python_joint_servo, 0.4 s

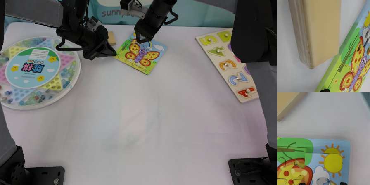R joints 30 139 120 -52 -9 -27, 462 -8 33, 19 31 -93, 85 -53 0, 40. L joints -15 119 73 -19 38 -35, 403 96 17, 14 -66 -73, 14 -72 68, 0. Camera -61 44 533, 50 -5 -86, -5 -100 3
right.servo_j([0.530, 2.433, 2.103, -0.901, -0.165, -0.466])
right.gripper.move(0.040)
left.servo_j([-0.267, 2.083, 1.278, -0.338, 0.657, -0.613])
left.gripper.move(0.000)

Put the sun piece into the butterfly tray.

right.servo_j([0.532, 2.429, 2.083, -0.877, -0.157, -0.447])
right.gripper.move(0.036)
left.servo_j([-0.267, 2.083, 1.276, -0.352, 0.636, -0.625])
